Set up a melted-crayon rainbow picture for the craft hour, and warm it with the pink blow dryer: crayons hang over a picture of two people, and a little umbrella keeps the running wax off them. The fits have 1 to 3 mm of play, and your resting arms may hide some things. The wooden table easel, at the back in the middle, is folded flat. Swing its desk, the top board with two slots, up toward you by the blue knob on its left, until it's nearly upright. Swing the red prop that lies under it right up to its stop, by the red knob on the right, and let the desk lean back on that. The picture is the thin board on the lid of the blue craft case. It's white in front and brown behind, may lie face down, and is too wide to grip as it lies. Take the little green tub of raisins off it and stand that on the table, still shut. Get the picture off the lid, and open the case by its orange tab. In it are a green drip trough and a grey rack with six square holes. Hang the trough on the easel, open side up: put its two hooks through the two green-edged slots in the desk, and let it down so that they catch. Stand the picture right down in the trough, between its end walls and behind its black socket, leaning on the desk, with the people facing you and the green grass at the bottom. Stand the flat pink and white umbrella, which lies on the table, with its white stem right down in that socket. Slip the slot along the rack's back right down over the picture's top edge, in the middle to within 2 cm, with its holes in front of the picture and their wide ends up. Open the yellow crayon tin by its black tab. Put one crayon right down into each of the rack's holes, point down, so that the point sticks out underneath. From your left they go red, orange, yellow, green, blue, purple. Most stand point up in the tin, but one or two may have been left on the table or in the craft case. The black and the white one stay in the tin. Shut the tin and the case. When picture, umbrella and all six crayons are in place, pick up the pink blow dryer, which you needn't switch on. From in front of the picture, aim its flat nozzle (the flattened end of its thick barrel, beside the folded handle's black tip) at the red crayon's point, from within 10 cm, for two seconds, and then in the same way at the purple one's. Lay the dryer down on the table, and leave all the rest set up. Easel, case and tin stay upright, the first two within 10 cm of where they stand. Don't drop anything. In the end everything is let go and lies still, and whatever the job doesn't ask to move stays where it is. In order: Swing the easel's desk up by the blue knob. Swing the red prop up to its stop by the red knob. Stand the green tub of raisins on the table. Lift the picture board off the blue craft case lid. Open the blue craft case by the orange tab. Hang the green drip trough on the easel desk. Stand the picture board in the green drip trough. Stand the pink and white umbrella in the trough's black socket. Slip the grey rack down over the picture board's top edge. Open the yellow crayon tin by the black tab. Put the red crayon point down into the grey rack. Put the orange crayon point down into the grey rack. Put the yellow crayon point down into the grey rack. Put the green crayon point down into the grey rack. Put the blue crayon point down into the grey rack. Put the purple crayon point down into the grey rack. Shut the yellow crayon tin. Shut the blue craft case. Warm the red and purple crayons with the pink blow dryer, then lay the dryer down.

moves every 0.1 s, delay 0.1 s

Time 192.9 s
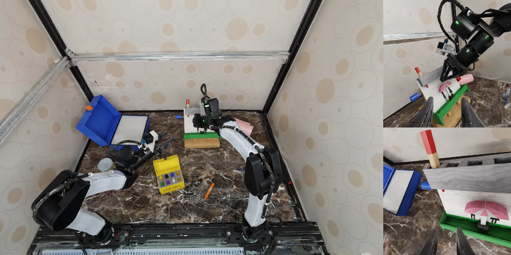C550 R499668402457568560590539520024 L473651370575481564566516427035

R511524465483512500500
R511523466484512500500
R512524464484512499500
R513524463483513499500
